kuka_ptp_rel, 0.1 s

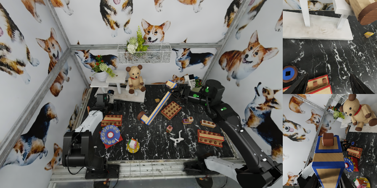R joints 17 64 73 -19 -43 57, 284 -95 419, 49 86 -14, 32 -33 -89, 31. L joints -1 85 54 -14 20 0, 403 240 156, 67 -34 -65, -27 -94 22, 70. Camera -130 71 884, 65 -2 -76, -3 -100 0

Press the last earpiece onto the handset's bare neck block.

R: GRIP(0.0)
L: PTP_REL {A1 1.17, A2 2.42, A3 2.33, A4 -2.55, A5 -0.44, A6 3.50}
L: GRIP(70.3)
